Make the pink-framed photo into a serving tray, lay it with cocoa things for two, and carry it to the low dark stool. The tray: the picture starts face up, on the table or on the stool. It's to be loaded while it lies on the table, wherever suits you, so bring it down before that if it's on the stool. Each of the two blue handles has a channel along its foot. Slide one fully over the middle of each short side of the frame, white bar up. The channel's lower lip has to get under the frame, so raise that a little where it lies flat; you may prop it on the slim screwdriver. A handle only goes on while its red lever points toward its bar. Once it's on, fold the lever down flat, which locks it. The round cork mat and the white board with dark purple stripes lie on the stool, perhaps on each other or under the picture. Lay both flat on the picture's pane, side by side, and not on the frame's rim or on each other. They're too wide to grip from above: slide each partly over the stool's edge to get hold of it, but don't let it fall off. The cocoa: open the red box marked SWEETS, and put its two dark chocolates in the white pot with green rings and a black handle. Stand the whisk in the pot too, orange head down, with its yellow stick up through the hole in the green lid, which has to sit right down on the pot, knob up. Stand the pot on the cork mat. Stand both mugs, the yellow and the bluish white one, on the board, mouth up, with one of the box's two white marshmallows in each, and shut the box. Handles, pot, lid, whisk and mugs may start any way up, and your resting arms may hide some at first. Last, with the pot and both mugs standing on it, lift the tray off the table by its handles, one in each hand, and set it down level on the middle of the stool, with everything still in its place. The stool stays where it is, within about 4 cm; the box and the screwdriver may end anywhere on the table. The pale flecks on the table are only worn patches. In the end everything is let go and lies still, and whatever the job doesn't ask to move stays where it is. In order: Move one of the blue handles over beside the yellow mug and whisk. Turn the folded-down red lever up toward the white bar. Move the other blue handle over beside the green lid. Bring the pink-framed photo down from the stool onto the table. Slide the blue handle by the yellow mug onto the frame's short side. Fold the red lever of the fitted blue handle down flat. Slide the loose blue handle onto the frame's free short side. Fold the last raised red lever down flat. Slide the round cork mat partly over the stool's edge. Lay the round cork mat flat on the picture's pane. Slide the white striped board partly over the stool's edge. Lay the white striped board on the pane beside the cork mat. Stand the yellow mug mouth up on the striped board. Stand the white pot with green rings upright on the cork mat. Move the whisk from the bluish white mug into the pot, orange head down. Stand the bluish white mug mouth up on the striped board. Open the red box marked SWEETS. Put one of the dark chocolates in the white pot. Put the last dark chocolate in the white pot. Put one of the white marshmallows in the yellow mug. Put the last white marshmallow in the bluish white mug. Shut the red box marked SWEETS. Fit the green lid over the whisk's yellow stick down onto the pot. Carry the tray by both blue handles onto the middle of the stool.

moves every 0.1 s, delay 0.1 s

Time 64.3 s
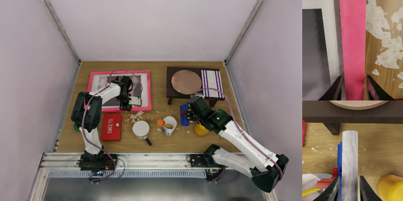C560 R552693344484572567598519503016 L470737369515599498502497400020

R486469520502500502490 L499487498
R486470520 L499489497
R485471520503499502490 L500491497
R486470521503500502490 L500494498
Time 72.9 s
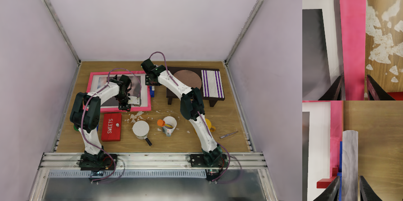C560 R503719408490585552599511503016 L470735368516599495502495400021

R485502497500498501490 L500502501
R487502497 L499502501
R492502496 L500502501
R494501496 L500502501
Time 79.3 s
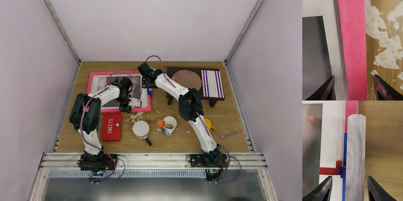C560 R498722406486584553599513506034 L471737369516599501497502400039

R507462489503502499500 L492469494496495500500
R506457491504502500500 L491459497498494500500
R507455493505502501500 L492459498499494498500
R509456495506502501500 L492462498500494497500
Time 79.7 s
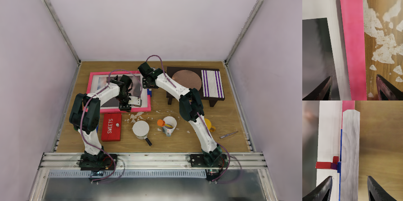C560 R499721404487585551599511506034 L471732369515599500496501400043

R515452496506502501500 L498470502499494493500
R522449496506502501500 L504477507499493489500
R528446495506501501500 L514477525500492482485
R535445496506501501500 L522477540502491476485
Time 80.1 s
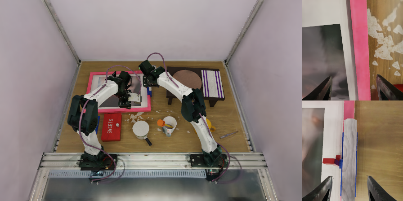C560 R501713403486583554599513507034 L473725372522598503496504400039

R546438494506501501500 L529477555503490471475
R554433491507501502500 L532479563503490468485
R559430484507500502500 L530479561503491469483
R561429480508500502500 L528478558503491470492
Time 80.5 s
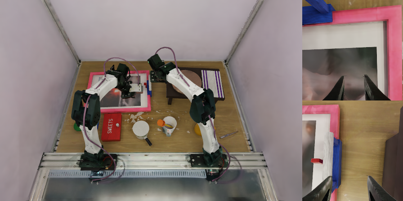C560 R515699403486580558599513505034 L482721390544589510501511401011

R562431473508499502500 L520480542501492476489
R563436467508499502500 L514482529499492481495
R565444459508499501500 L506484516497493487500
R566447455508499500500 L501486509496493491500
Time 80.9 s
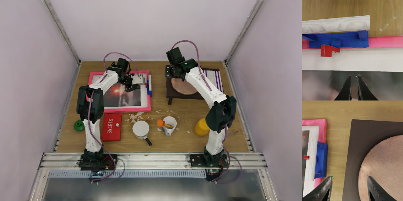C560 R532684398485576564599515505034 L487718400556581515504515401000

R564452449509499499500 L498488506496493493500
R561456445510498499500 L497491505495493494500
R558465438510498498500 L496491504495494494500
R555471435510498497500 L496492503495494494500
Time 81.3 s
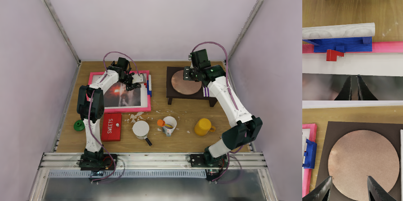C560 R556669382486568572599515505034 L488716401558580516506515401000

R551480430511499496500 L496493503495494495500
R547487428511499495500 L497496501496496497500
R541501429510500494500 L499498499497498499500
R536508432510501493500 L501499498
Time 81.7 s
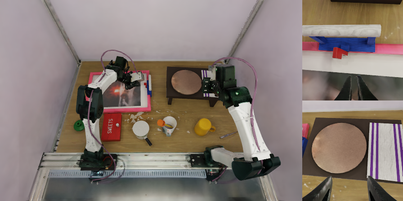C560 R573664361490559580599511504034 L487714403561577516511512401000

R524513448507501494500 L500501497
R515514463504500495500 L500503497
R506507482502499497500 L500503498
R501508494 L500502499
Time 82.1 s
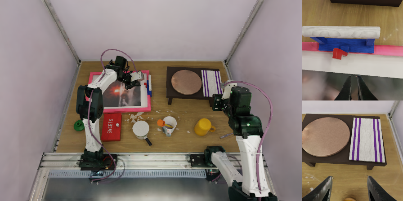C560 R580667348495552585600506502034 L487714402561578515512511401000

R499504497
R499501497
R499501497
R499501497
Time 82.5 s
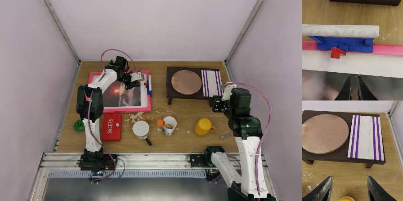C560 R580668347495553585600505503034 L487715402561578515512510401000

R499501497
R500500498
hold
hold
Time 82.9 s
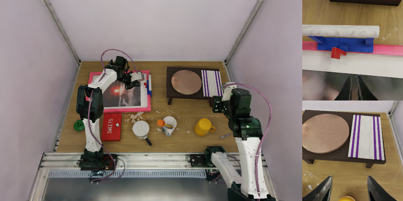C560 R580668347495553585600505503034 L487714402561578515512510401000

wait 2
L503503504502499500500
L507506507
L515515509
L521525509
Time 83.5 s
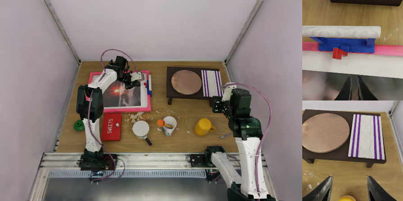C560 R580668347495553585600505503034 L487715403561578516511511401000

L525529507
L526528505500499500500
L518520504
L511516502
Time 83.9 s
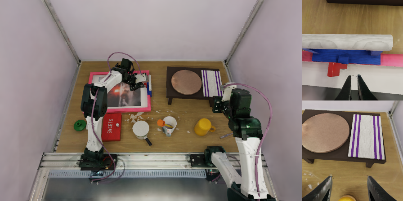C560 R580668347495553585600505503034 L494722404561577515510511401000

L505511502
L503508500
L502508498
L502509497
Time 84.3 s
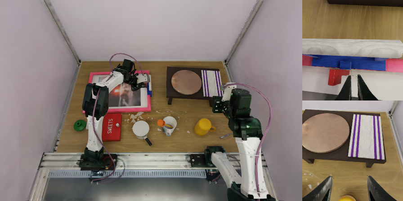C560 R580668347495553585600505503034 L496723406562577516511512401000

L501509497497499501500
L501510496496499502500
L500507500496499502500
L500503504497499501500
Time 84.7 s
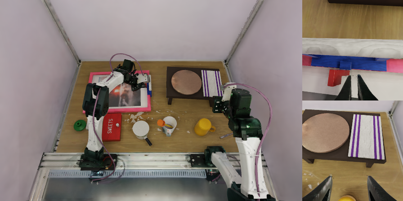C560 R580668347495553585600505503034 L496724406561577516511512401000

L499496510
L498489516
L497488520
L495491520
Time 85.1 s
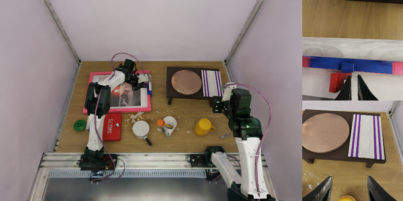C560 R580668347495553585600505503034 L497725409561578515511510401000

L494496518500500500500
L493499517
L492501517501500499500
L491503517
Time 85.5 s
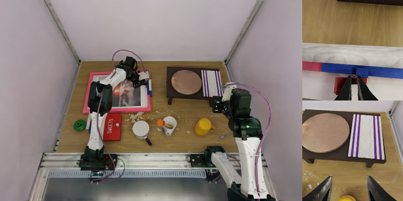C560 R580668347495553585600505503034 L497726414560578515512509401000

L491506513
L491507510501501500500
L492507505500501500500
L492509503499501502500
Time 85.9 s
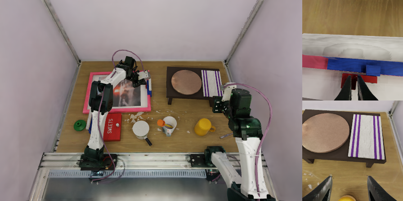C560 R580668347495553585600505503034 L496728416561578515512509401000

L491510502
L491511502
L491511501
L491511501498500502500
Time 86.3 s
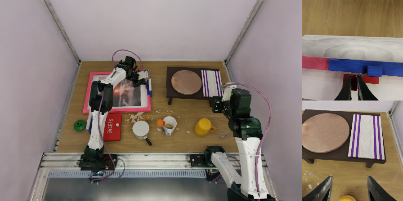C560 R580668347495553585600505503034 L496728416561578515512510401000

L491511501498500502500
L491511501498500502500
L491511501498500502500
L491511501498500502500
L491511501498499503500
L492510500498499503500
